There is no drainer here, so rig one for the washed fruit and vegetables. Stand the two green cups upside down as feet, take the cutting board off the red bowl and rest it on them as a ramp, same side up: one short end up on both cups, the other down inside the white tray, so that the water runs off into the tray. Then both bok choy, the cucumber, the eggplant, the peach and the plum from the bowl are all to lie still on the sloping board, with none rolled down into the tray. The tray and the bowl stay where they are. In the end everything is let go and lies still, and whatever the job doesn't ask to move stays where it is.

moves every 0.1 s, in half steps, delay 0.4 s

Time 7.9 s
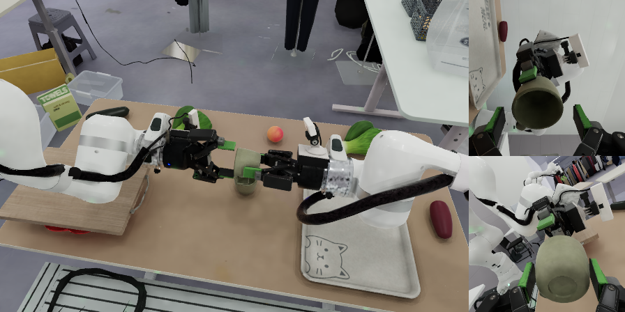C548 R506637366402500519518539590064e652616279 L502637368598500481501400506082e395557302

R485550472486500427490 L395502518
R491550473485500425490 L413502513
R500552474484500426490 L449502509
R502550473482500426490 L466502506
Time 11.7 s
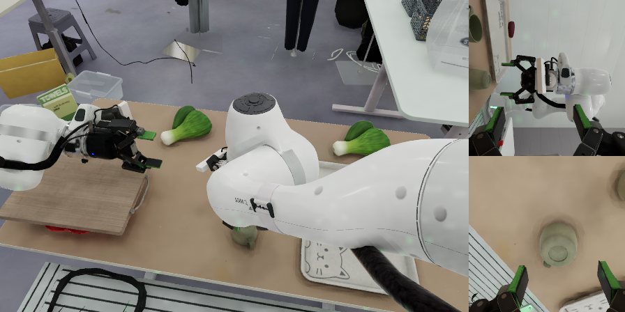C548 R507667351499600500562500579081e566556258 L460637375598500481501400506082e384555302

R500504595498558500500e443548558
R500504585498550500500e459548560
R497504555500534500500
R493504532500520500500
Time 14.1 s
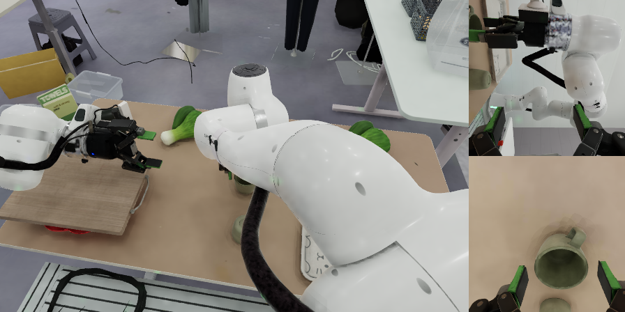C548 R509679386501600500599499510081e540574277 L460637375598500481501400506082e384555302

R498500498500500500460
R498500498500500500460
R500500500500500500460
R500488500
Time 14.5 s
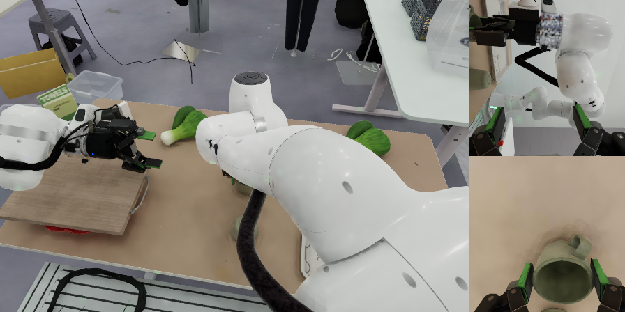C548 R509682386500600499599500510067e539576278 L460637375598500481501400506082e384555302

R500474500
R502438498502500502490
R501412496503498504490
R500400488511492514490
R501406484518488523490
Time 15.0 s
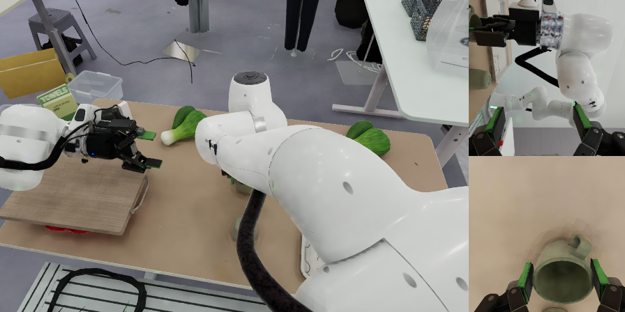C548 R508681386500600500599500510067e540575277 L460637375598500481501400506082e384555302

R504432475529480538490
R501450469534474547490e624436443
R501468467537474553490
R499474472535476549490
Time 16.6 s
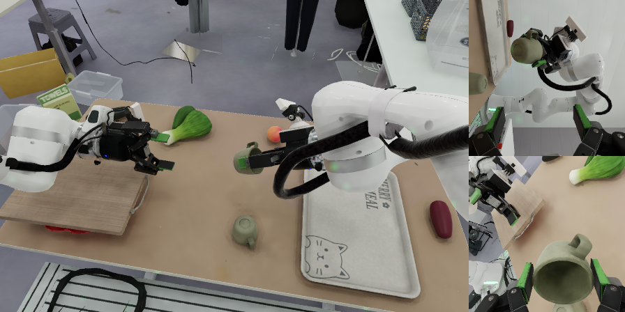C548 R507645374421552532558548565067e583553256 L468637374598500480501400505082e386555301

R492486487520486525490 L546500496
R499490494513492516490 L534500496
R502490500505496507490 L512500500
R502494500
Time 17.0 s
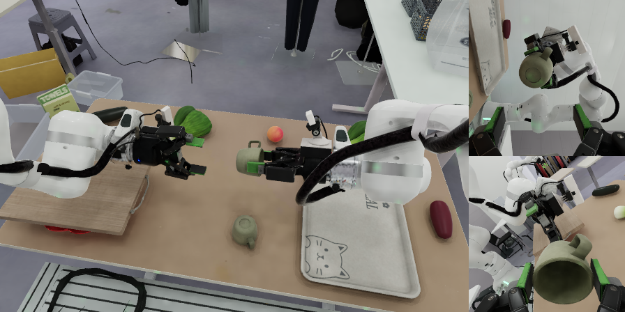C548 R508637368404512524527544586067e582554259 L489637370598500480501400505082e391555300

hold
hold
hold
hold
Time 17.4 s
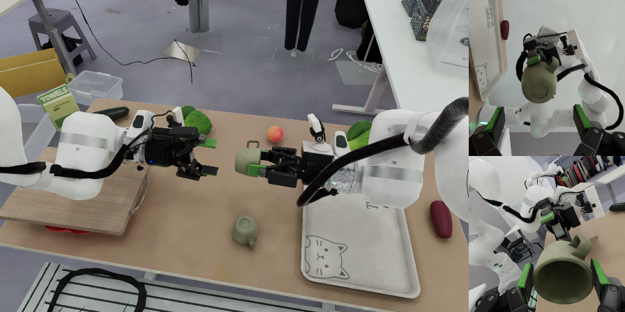C548 R507636367402500519517539590067e575556264 L494637369598500481501400505082e392556301

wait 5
L510500498
L520500499
L542500497
L558500496
L564502493
L558502494
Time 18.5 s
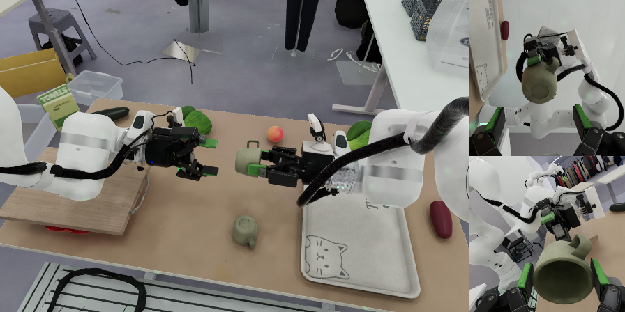C548 R507635367402500518517539590067e575556264 L495637369598500481501400506082e393556301

L540500497
L528500499
L512502500500498500460
L506502501500498500460
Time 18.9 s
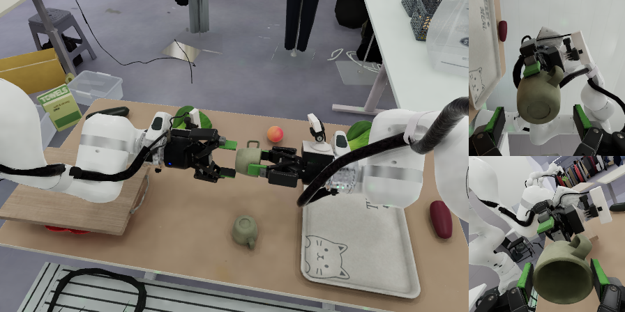C548 R507635367402500518517539590067e575556264 L507637367598500481501400506082e396557302

L502502500500500500460
L502500500502502500460
L502500500502500500460
L502500500500500500460
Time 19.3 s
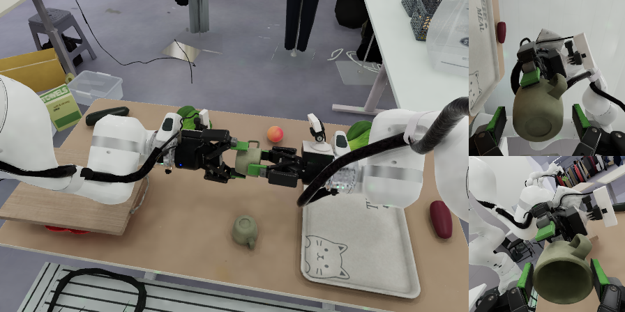C548 R507635367402500518517539590067e575556264 L511637366598500482501400506075e398557303

R500502500500500500514 L502500500500500500460
R500502500500500500514 L500500500
R516500497500500500514
R530502495500502500508
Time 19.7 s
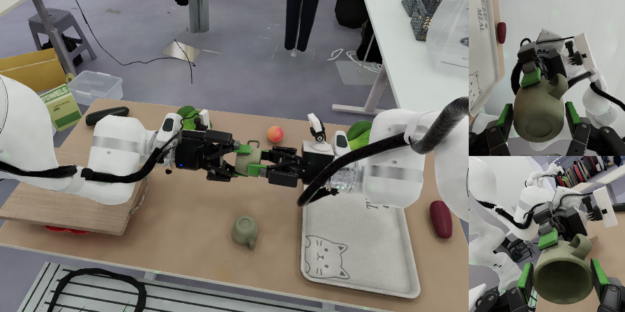C548 R507635367402500519517539590067e575556264 L512637366598500482501400506065e398557302

R569500486500502498500 L487500504
R596500478499502494500 L473502507500500502490
R603504473496510476500 L466510514503502516490
R558504480496510476500 L479506510502502514490
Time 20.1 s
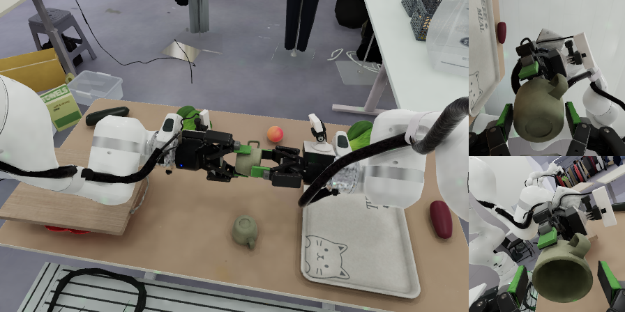C548 R509636366402500519517539590081e577556263 L512637366598500482501400505065e398557302

R551500477497514468500 L486506514505500517490
R570522472491520447500 L499532520509502539490
R591516464490530431500 L510544535512502561490
R592502458490532429500 L527536540514502569490
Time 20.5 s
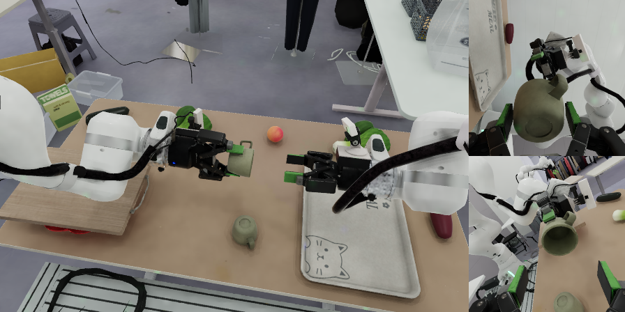C548 R527636363403510523525539588081e591554254 L507639369598506482507400504065e396557302

R586524459486530427500 L525550538514502573490
R578524467487526433500 L517558544515502575490
R574512469490524443500 L518550546514502571490
R545506480495514468500 L511530529509500543490
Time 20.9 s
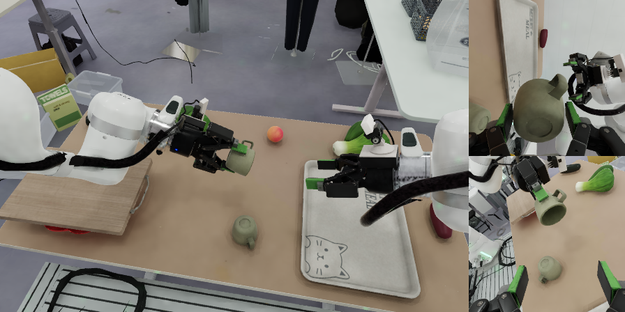C548 R543638357420547538554528579081e609557229 L508645374591539482539408496065e397556300

R524506488495508483500 L508530533510500545490
R517506495496506487500 L506542537512502561490
R517506495498506488500 L520552547517500576490
R506502497 L526552548516500570490
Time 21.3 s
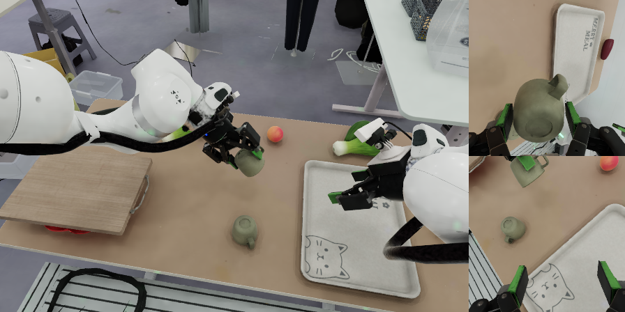C548 R558642351455578545575505566081e597559211 L512656382560579487578438487065e406560303

Re489500498 L508564537511500551490
Re488498500 L505572530508500533490
L499572516502500514490
L499560506
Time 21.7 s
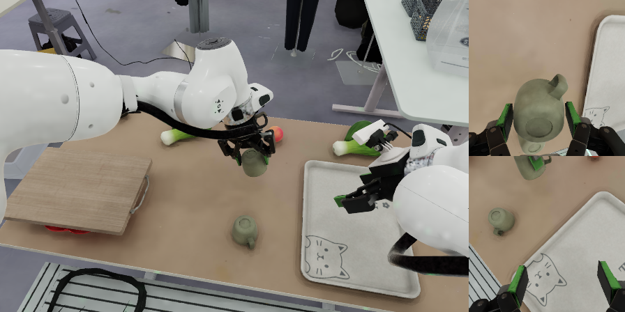C548 R561642349463582545578500563081e592559208 L515668389515599497597485481065e420571310

L496536503
L496530501
L500514500
L500504502
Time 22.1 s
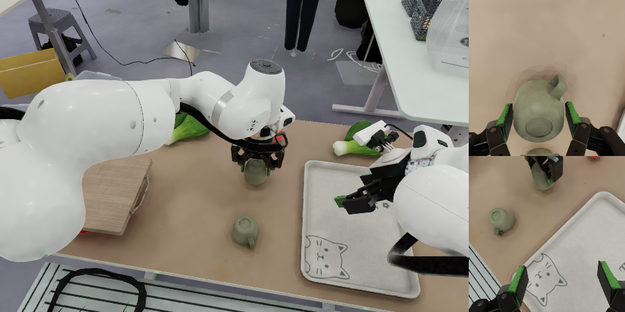C548 R561642349463581545578500563081e591559207 L516682393499600500598501481065e431582315

hold
hold
hold
hold
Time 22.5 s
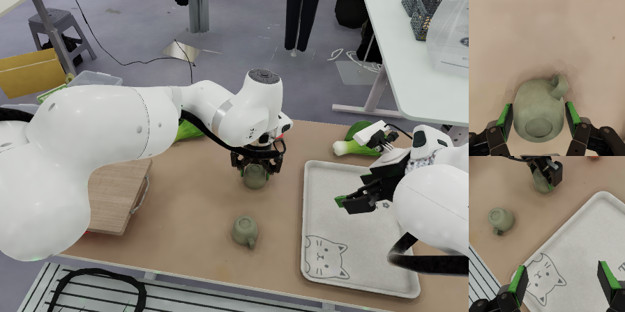C548 R562643350464582545578500563081e591559208 L516686393500600500598500481065e431583316

hold
hold
L500502500500500500517
L500502500500500500517
R486502498498500498500 L500488500500500500517
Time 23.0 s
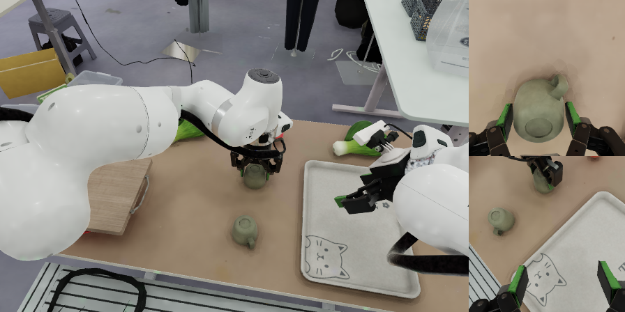C548 R561643350463582545578500563081e591559208 L516686393500600500598500481065e431583316

R473502498 L500470500500500500512
R439506498493502495500 L498426500
R415510498490502491500 L496400499
R380514496488502488500 L476384502500496502500
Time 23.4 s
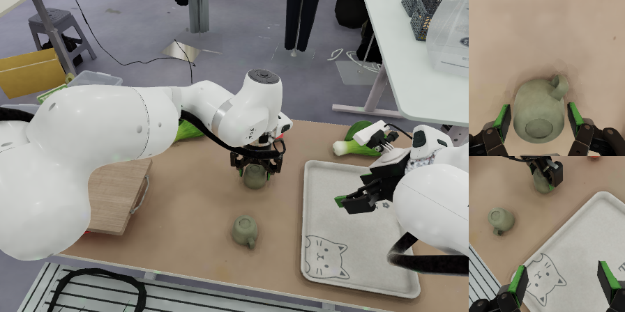C548 R561643349463582545578500563081e590559208 L516686393500600500598500481074e431583316

R372514497486502488500 L456386503500492502500
R366514496486502488500 L414418508500488502500
R368514500486504488500 L386448509500484502500
R368514500486504488500 L364488511500480500500
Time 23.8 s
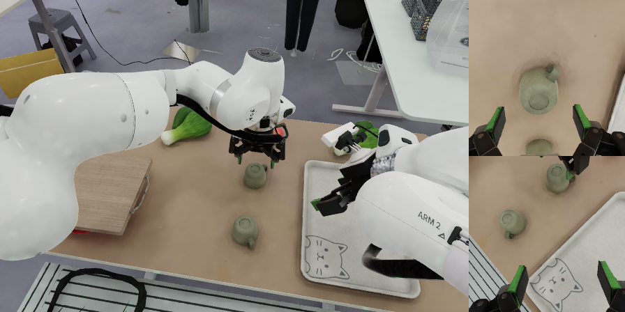C548 R546645348467586539578500563081e586557212 L515671393500600500598500481081e428579314

R368514498486504488500 L362500513502478500500
R368512500486502488500 L358506512502480500500
R368512500487502486500 L358504514502480500500
R366512500487504486500 L358504514500480500500
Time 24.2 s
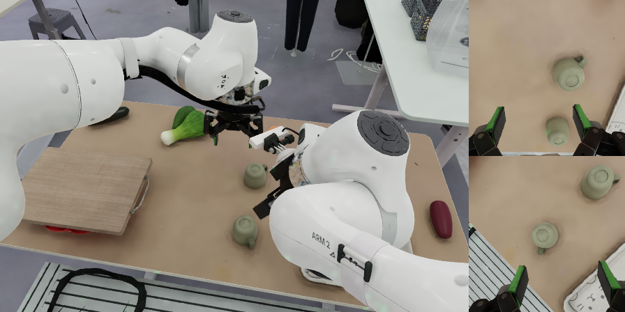C548 R517648347475592530578501562081e578554224 L496656396499600500600501492081e417568309

R364514500488504488500 L358504514500480500500
R367514502486502488500 L362504513502480500500
R367514502486502488500 L360502511502480500500
R364510500487504486500 L360504511500480500500
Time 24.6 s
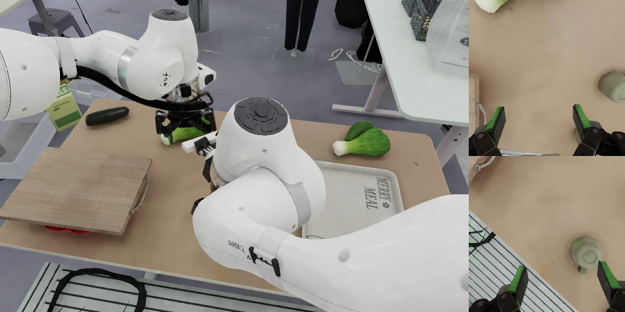C548 R488652345483597520579501562081e570554244 L466657400499600500600501508081e403559303

R364510498487504486500 L361504515500480500500
R382508499490502488500 L363504515500480500500
R399508505492502489500 L362502513500480500500
R436502505495502493500 L360502513502480500500
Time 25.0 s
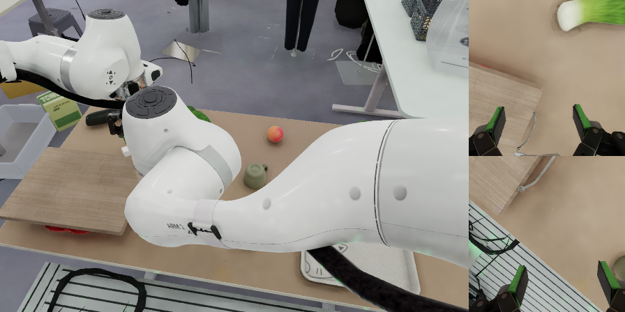C548 R460655344491599509580502561081e561562272 L436658403500600500597500524081e392555298

R458500503497502494500 L363504515502480500500
R485496507 L363506515500480500500
R494496503 L365504515500480500500
L383502516500482500500
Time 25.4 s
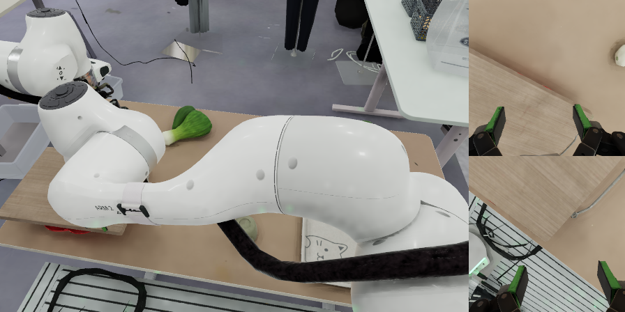C548 R436658343498600500580501560081e545579287 L405659407500600500592500539081e385554296

L401502513500484500500
L437500511500490500500
L461500507500494498500
L488498502
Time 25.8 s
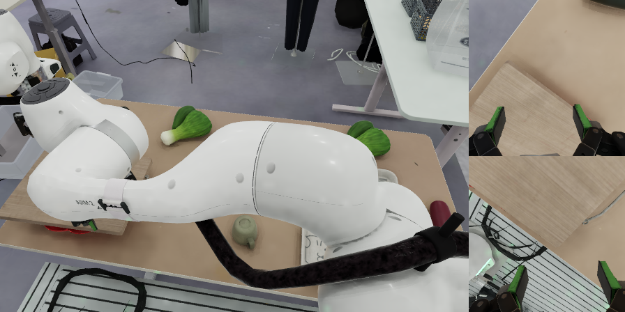C548 R433658343500600499581501559081e539584288 L375660410499600500585500553081e381554297

hold
L504498497
hold
hold
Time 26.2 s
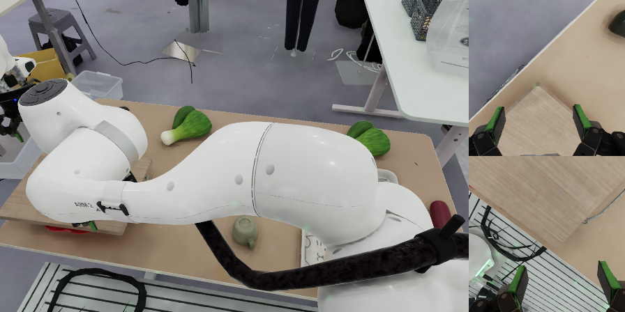C548 R433658343500600499581500559081e539584288 L363661412500600501580500559081e380555300

hold
hold
hold
hold
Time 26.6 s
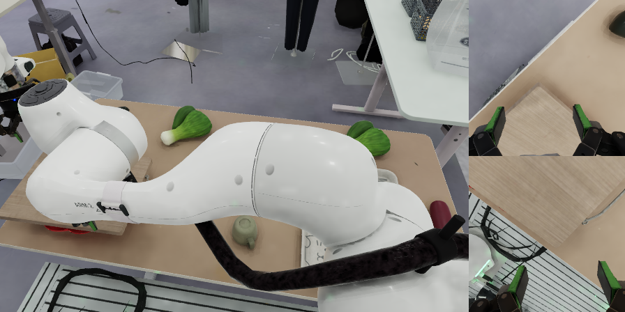C548 R433658343500600500581500559081e539584288 L363661412500600500580500559081e380555300

R500510498500500500473 L498510500498502500473
R498520498500500500472 L496520501498502500473
R495542497500500500476 L495542505500502500475
R493556495500502500487 L493558507502502502484
R493564495 L495566505502502500492
R496560499 L499560504
R498540500 L499540504
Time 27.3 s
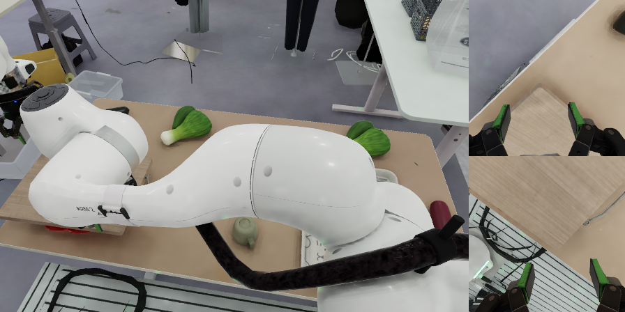C548 R432661343500600500581500559061e539584288 L362663412500600499581501559067e380555302

R498526500 L498528502
R491510508 L507512495
R484504515 L514506487
R481500519 L517500483
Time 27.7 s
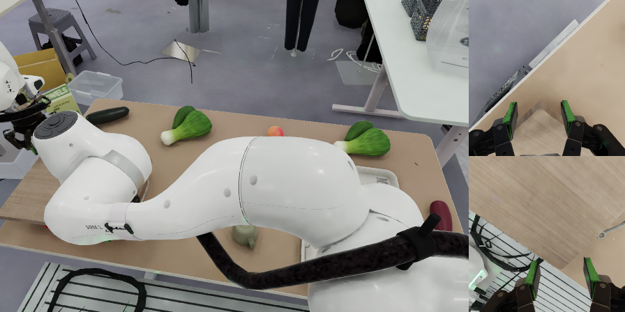C548 R432673342501600500581500558053e537587290 L361676412500600500581500558054e382557307

R483500517 L515498481
R483498517 L512500486
R481498517 L518502485
R481498519503500506500 L522504484
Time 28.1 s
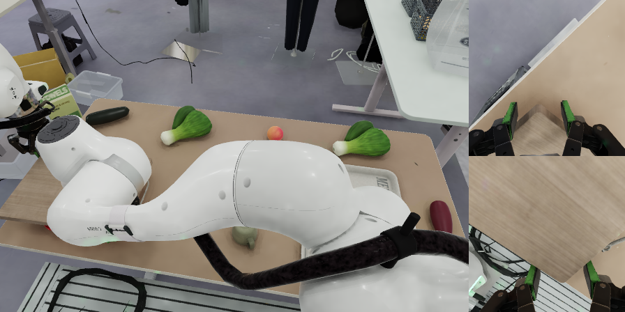C548 R430676344500600500581500558053e536589290 L363678411500600500582500558054e383557307

R481498519503500506500 L523502482
R481498519503500508500 L523502482
R481498519503500508500 L523504482
R481498519505500507500 L523504482
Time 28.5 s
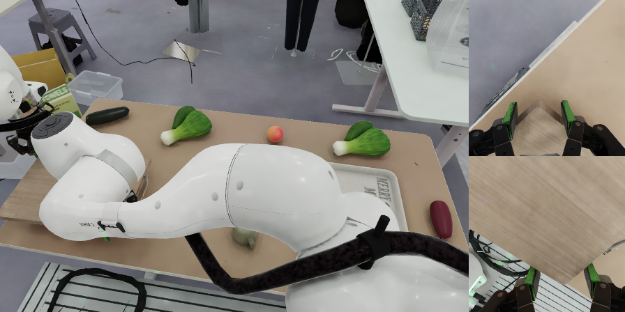C548 R429676344503600498581498558053e533593291 L363678410499600502582500558055e382557305

R481498519505500507500 L523504482
R481498519505500507500 L523504482
R481498519505500507500 L523504482
R481498519505500507500 L523504482
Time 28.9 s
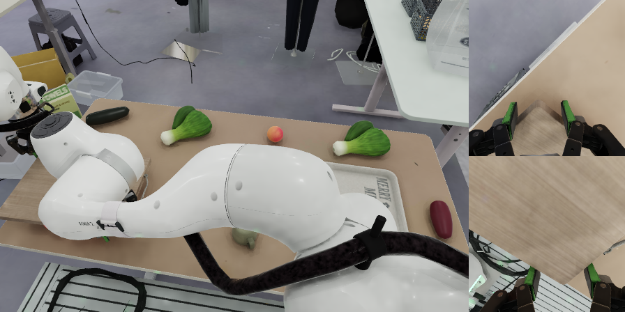C548 R429676344503600498581498558053e533593291 L363678410498600502582500558055e382556305

R481498519505500507500 L523504482
R479498520505500507460 L525504482495500497460
R477496522505500507460 L527504479495500497460
R477486522505500507460 L527494479495500497460
R477478522505500507490 L529484479493500497490
R489452520505500507490 L539460477493500497490
R499432520505498507490 L549444476493500495490
R533438517506498509490 L581452472493500495490
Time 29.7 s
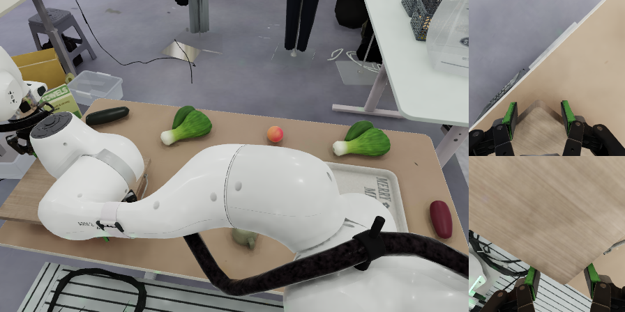C548 R429676344504600498582498558053e533593291 L363677410498600502582500558055e382556304

R557460513504500510490 L607474470493500497490
R587488512504500512490 L639498469494500499490
R597494510506500511490 L649502467493500497490
R601494507508500511490 L652502464493500497490
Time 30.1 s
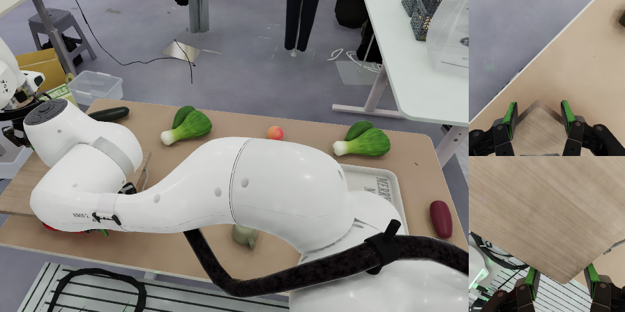C548 R432667344504600498582498558053e536588289 L366668410498600503581500558054e381555300

R598492506506500511490 L650502463493502497490
R597490508506500511490 L648502465
R597490510506500513490 L651502467
R599490510506500513490 L651500467496500499490
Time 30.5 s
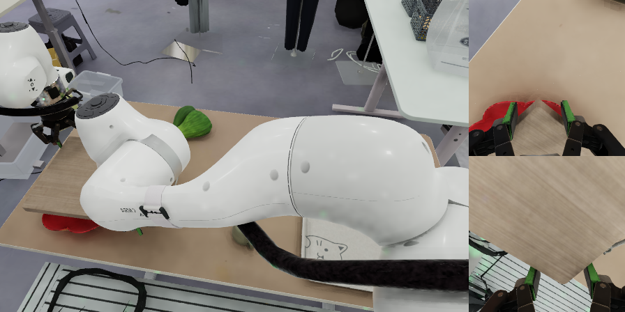C548 R455666343504600498582498557053e551571282 L389666409497600502582501558054e383554297

R597488510506500511490 L651500467
R597488508506500511490 L651500469
R595488508506500511490 L649500469494502499490
R597490508506500511490 L651500469
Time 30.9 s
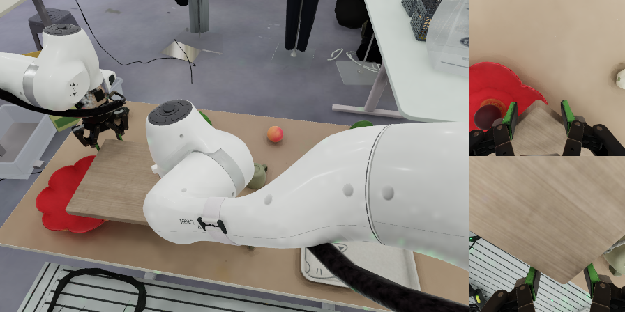C548 R482666340502600498582499557053e564559267 L415666406496600502582502558054e388555299

R595490508506500509490 L651498469
R595490510508500509490 L649498469
R595490510508500509490 L651496471498502498490
R597490508508500509490 L651496469
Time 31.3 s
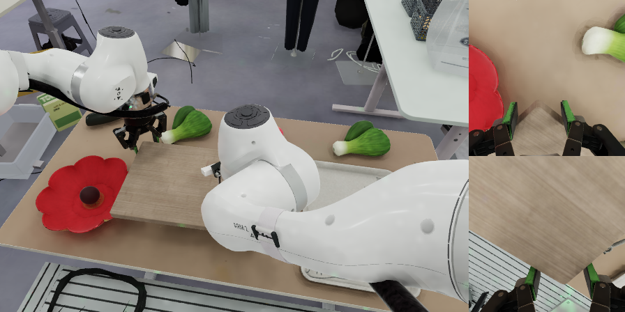C548 R508667338500600498582501557052e571553249 L442667404495600502582503557054e397557302

R597490508505500507490 L651498469
R595488510507500507490 L649498469
R595488510507498507490 L649496469496502499490
R579496511508498509490 L631498470
